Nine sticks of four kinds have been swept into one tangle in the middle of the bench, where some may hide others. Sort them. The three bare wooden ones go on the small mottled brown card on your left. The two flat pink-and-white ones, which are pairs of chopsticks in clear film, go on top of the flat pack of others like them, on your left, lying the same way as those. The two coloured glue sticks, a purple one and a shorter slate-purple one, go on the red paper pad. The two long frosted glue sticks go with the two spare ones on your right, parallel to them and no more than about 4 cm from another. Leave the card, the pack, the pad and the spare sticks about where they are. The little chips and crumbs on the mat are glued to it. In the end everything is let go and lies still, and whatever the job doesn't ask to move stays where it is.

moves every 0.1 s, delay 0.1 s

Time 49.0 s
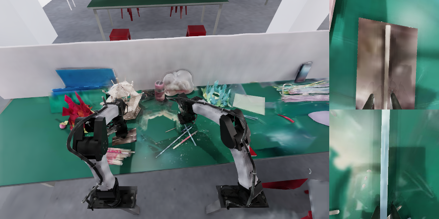C551 R523706382494597522596499527010 L431704357498600494468505595016

R491461507503499505500 L500461510506501500500
R493469505502499504500 L500466510507500500500
R493476504502499504500 L500474509507500500500
R493481505503498504500 L500480507506500500500
R494486503502498504500 L500483506506500500500
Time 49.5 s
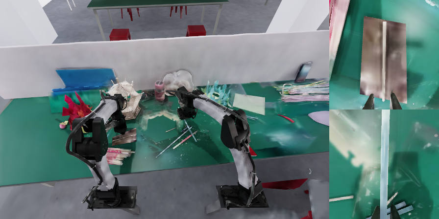C551 R522695384494597523596500527010 L431695358498600493468506595016

R494487502502499504500 L500484506506500500500
R494487502502499504500 L500484506506500500500
R494487502502499504500 L500484506506500500500
R494487502502498504500 L500484506506500500500
R494487502502498504500 L500484506506500500500
R495488502502499503500 L500486506505500500500
R495487503502499503500 L500491504503500500500
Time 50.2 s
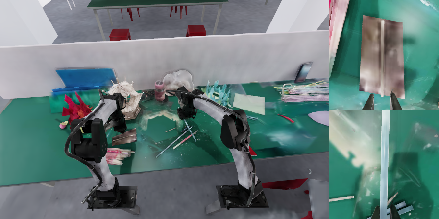C551 R522695384494597523596500527010 L431692359498600497468503595016

R495487503502499503500 L500497501
R495487503502499503500
R495488503502499503500
R495488502502499503500
R496490502501499503500
